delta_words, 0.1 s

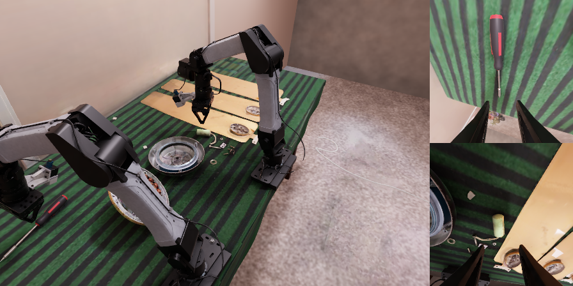R -45 615 929, -1 100 0, 17 0 99, 58. L -491 600 451, -21 98 6, 90 22 -38, 45. Camera 700, 0 63 78, 100 0 0

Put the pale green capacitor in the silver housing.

R right 1 down 16 near 1 ccw 1 tipright 1 close 1 L up 23 near 1 tipaway 1 tipleft 5
